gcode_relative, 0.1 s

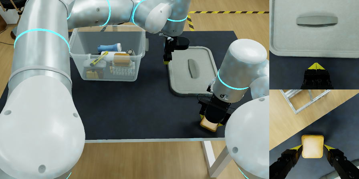R 537 -284 25, 0 0 -100, 55 84 0, 59. L 858 -133 45, 0 0 -100, -100 3 0, 0. Camera 53 44 795, 65 -2 -76, -2 -100 1

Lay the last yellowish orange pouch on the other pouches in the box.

T1 G91 G1 X-0.1 Y0.1 Z4.3 A0.0 B0.0 C0.0 S18.1
